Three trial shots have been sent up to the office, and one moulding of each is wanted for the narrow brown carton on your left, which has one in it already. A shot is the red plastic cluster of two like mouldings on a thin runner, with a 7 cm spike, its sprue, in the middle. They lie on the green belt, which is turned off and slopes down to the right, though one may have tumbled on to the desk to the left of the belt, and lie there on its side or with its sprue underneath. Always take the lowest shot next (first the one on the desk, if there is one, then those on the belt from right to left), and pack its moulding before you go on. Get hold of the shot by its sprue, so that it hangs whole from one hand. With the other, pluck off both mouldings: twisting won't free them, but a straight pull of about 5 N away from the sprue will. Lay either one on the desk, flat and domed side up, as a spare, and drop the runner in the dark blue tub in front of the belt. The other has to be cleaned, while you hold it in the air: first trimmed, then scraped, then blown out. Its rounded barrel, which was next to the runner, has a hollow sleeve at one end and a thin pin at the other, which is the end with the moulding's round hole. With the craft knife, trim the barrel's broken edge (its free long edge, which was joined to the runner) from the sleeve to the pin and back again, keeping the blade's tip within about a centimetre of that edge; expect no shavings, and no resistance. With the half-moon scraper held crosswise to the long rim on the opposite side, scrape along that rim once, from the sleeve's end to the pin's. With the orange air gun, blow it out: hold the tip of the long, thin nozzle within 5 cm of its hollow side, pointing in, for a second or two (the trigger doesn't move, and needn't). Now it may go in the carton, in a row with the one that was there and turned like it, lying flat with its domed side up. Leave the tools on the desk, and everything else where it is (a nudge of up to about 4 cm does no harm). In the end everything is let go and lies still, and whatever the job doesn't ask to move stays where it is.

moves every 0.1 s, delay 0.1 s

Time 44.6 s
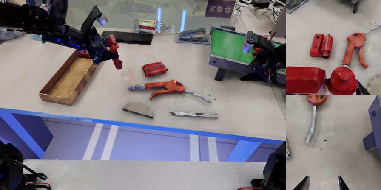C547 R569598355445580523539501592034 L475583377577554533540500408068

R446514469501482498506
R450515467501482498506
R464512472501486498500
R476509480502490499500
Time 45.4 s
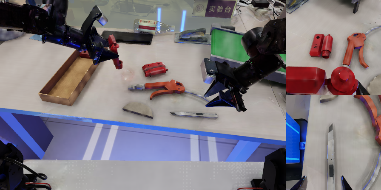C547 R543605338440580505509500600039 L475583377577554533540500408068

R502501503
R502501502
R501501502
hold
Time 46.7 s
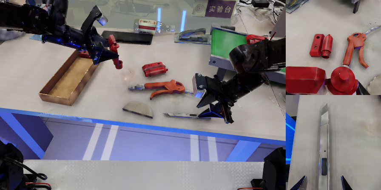C547 R540619338441581505509500600039 L475583377577554533540500408068

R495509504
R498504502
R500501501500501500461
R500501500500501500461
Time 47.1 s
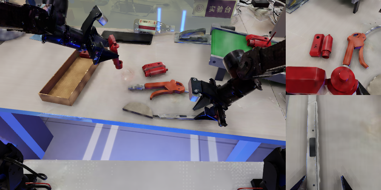C547 R538622340441580506509499600032 L475583377577554533540500408068

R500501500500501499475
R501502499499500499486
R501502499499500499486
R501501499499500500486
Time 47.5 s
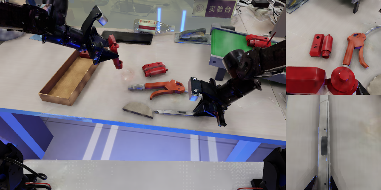C547 R538622340441580507510499600015 L475583377577554533540500408068

R501501499
R501501498
R501501499
R501501499
hold
R501501499
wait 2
R500487500
R499473501
R486458520502498501490
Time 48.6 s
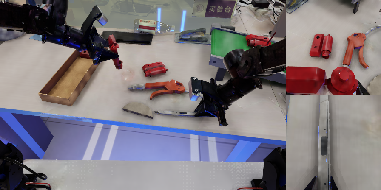C547 R539621339442581505510501599015 L475583377577554533540500408068

R473452538502496502490
R461455548502495502490
R455459548500494502490
R448462544500494503490
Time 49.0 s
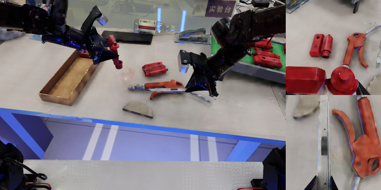C547 R529605354443582504504498600015 L475583377577554533539500408068

R445464540500494503490
R450474524500496503490
R458484511500498503490
R476490503
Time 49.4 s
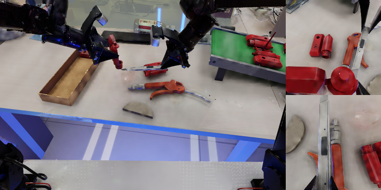C547 R512596367442582499497499600015 L475583377577554533539500408068

R488492502
R496492503501501503490
R496492503502501503490
R495492503502500503490
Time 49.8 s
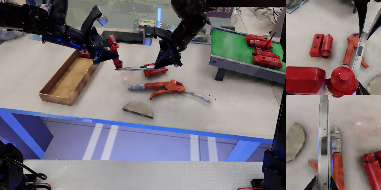C547 R508596367443582498497500600015 L475583377577554533540500408068

R495491503502500503490
R495492502502500503490
R496494501501500503490
R497495501
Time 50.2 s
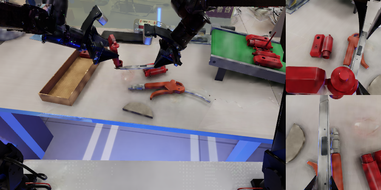C547 R508595368442582499497499600015 L475583377577554534540501408068

R498497501
R499498501
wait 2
R507500501
R513501502
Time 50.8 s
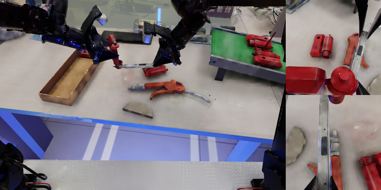C547 R507594368441580499497499600015 L474583377577554534540501408068

R519503502
R520504502
R513504500
R505504496
